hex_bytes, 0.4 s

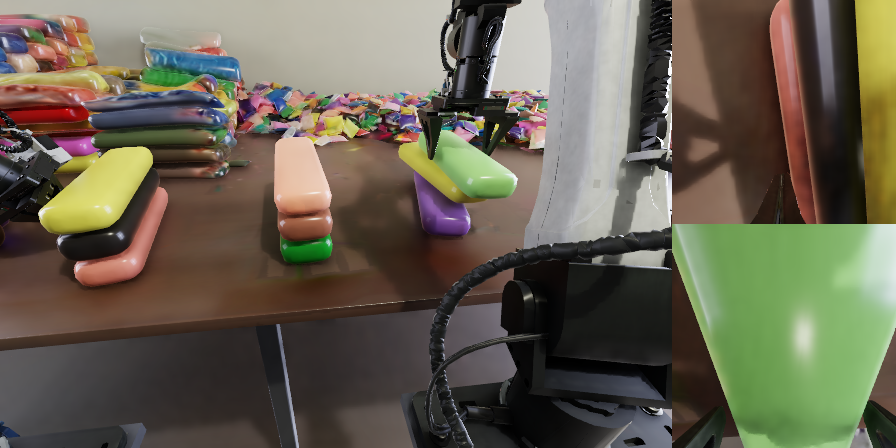R 212 152 503, 0 100 -4, 100 0 4, 93. L -400 215 395, 38 82 43, 87 -48 14, 1. Camera 265, -1 51 86, 100 1 0

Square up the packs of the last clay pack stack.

7FB7FD8088118017FD0F77C77D88828097FA800FD7
